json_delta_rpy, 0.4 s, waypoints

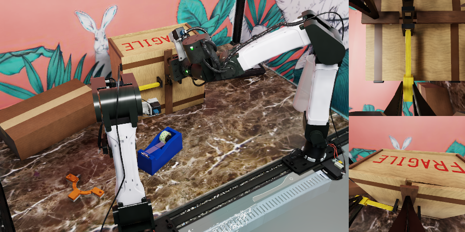R 395 -22 222, 96 8 -28, 9 -100 0, 0. L 407 129 150, 83 -55 0, 0 0 -100, 17. Camera -474 480 797, 67 -40 -62, -51 -86 0

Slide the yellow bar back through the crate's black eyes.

{"right": {"position": {"x": 7.5, "y": 0.6, "z": 5.9}, "rotation": {"roll": 0.7, "pitch": -0.7, "yaw": -0.1}}, "left": {"position": {"x": 0.0, "y": 0.0, "z": 0.1}, "grip": 0.03}}
